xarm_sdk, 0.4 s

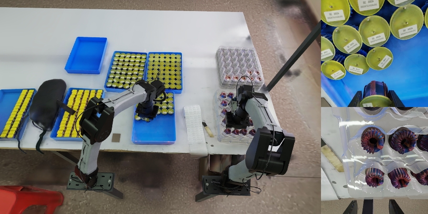R 255 -349 74, -2 1 -100, -4 -100 -1, 39. L 309 65 40, -3 2 -100, -24 -97 -1, 34. Camera -136 -14 913, 51 1 -86, 3 -100 0
right.set_servo_cartesian([255.2, -349.0, 73.7, -179.6, 1.0, -2.6])
right.set_gripper_position(361)
left.set_servo_cartesian([308.5, 64.6, 39.8, -179.4, 2.2, -13.8])
left.set_gripper_position(310)

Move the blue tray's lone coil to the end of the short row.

right.set_servo_cartesian([255.4, -350.0, 72.5, -179.6, 0.9, -2.5])
right.set_gripper_position(350)
left.set_servo_cartesian([313.2, 52.0, 52.0, -179.4, 0.1, -36.8])
left.set_gripper_position(208)
